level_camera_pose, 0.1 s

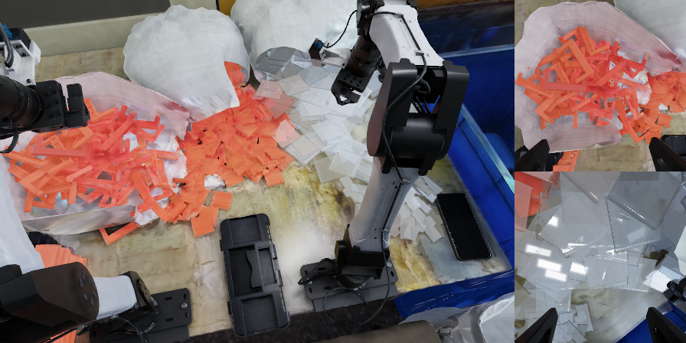R 219 592 573, -1 97 23, 48 -20 85, 84. L -336 429 346, -10 88 47, 98 1 20, 95. Camera 739, 0 87 50, 100 0 0
R555648393499597523548480585084 L416607336490588547598501520095

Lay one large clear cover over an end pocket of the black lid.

R556652396500598520541482589084
